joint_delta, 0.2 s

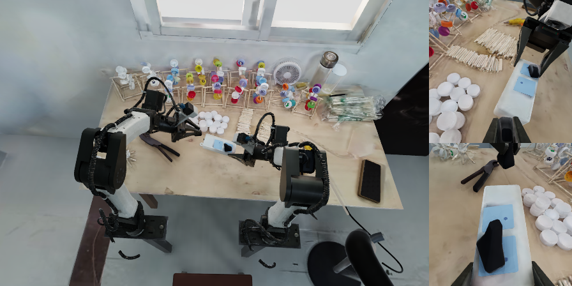R joints -3 94 33 1 -63 -64, 291 -94 73, 27 88 -40, 96 -24 11, 51. L joints -7 97 57 -24 60 53, 328 43 134, 11 -88 -45, -98 -19 12, 14. Camera -150 -43 934, 47 2 -88, 6 -100 1

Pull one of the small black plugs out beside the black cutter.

R492498486489532493459 L558604544391433661486
